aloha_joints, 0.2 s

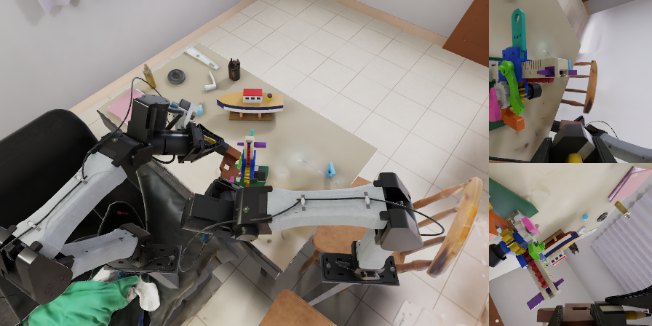R joints 89 99 86 -53 53 -78, 139 74 229, 81 24 -54, 13 82 55, 23. L joints -25 57 55 -34 35 -52, 226 95 270, 35 -80 -49, -5 -54 84, 33. Camera -189 0 857, 53 3 -85, 5 -100 -1
[-0.445, 1.000, 0.963, -0.593, 0.606, -0.908, 0.35, 1.561, 1.722, 1.498, -0.919, 0.932, -1.365, 0.25]

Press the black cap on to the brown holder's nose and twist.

[-0.391, 0.979, 0.863, -0.488, 0.761, -0.695, 0.00, 1.561, 1.722, 1.499, -0.919, 0.934, -1.365, 0.00]
